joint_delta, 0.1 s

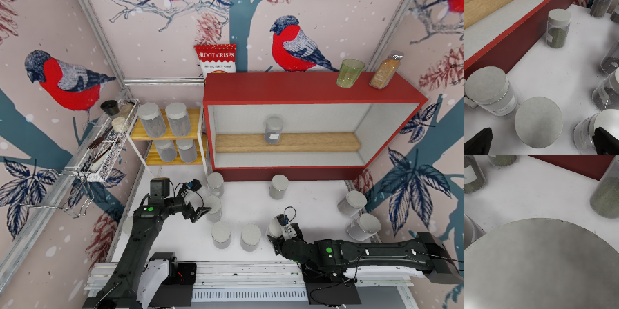R joints 83 45 17 -24 39 38, 133 -118 96, 69 39 -61, 50 -87 1, 80. L joints -1 51 37 -36 48 40, 226 179 193, 43 -74 -51, -86 -51 1, 92. Camera -123 66 883, 65 0 -76, -1 -100 0

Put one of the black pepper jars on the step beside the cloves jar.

R500500500500501501494
